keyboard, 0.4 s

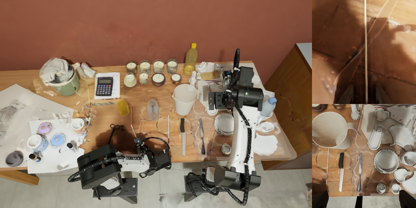R 263 681 421, -1 88 47, 100 0 2, 94. L -91 987 295, -25 77 59, 92 1 39, 31. Camera 1000, -2 85 52, 100 2 0

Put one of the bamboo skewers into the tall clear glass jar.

L> x31
